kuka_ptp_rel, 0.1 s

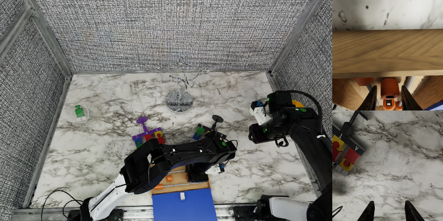R joints -2 74 60 -62 -4 -12, 260 -305 142, 26 5 -97, 17 -99 -1, 42. L joints -68 135 109 -81 -3 16, 151 -47 26, -6 30 -95, -100 -10 3, 33. Camera -92 49 844, 57 -1 -82, -2 -100 0

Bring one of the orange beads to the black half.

R: GRIP(42.5)
L: PTP_REL {A1 -0.02, A2 0.07, A3 -0.16, A4 0.17, A5 0.00, A6 -0.01}
L: GRIP(32.7)
